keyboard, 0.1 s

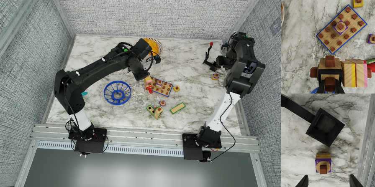R 502 778 580, 6 99 11, 100 -6 -6, 54. L 16 674 464, 31 91 27, 40 14 -91, 13. Camera 865, 0 89 46, 100 0 0

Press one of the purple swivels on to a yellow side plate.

R> f1 s1 x1 L> x13
